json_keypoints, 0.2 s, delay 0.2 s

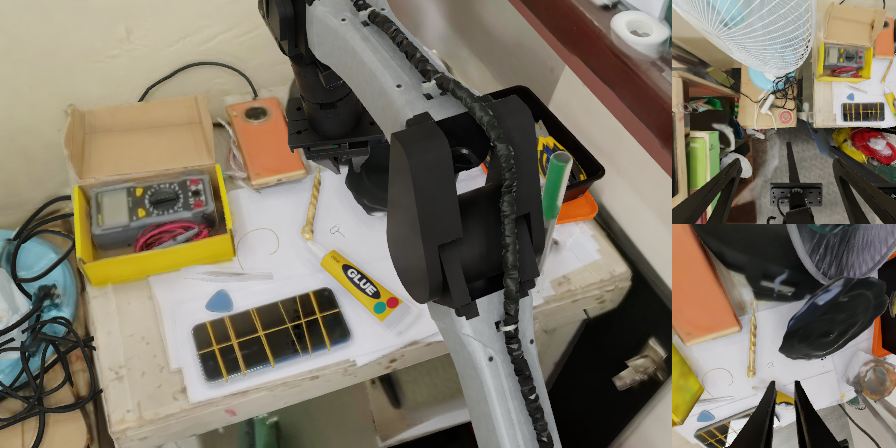R 478 -183 92, 9 -19 -98, -28 -95 16, 20. L 278 250 289, 44 0 -90, 2 -100 1, 93. Camera -40 1 688, 58 -19 -79, -30 -95 1
{"right": {"points": [467.4, -159.6, 209.3, 483.3, -164.1, 88.7, 472.0, -202.0, 95.3]}, "left": {"points": [225.1, 250.5, 396.5, 279.2, 193.7, 289.5, 277.3, 306.9, 288.3]}}

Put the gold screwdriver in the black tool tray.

{"right": {"points": [468.2, -145.3, 193.7, 496.5, -138.2, 75.6, 480.2, -175.4, 76.4]}, "left": {"points": [225.1, 250.5, 396.5, 279.2, 193.7, 289.5, 277.3, 306.9, 288.4]}}
